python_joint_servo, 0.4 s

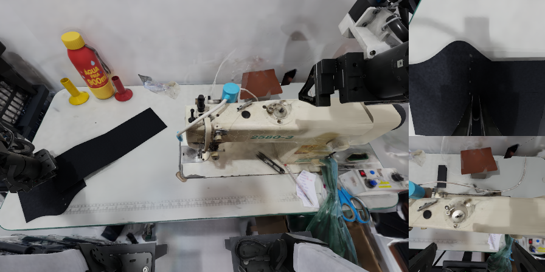R joints -13 76 100 -85 -6 -12, 270 -252 322, 49 1 -87, 2 -100 1, 92. L joints 40 94 52 -35 1 4, 245 415 36, 19 15 -97, 60 -80 0, 9. Camera 62 -6 552, 49 -6 -87, -6 -100 3
right.servo_j([-0.228, 1.331, 1.739, -1.484, -0.108, -0.216])
right.gripper.move(0.092)
left.servo_j([0.700, 1.638, 0.914, -0.607, 0.017, 0.062])
left.gripper.move(0.009)

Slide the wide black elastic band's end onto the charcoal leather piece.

left.servo_j([0.702, 1.662, 0.885, -0.600, 0.030, 0.071])
left.gripper.move(0.000)
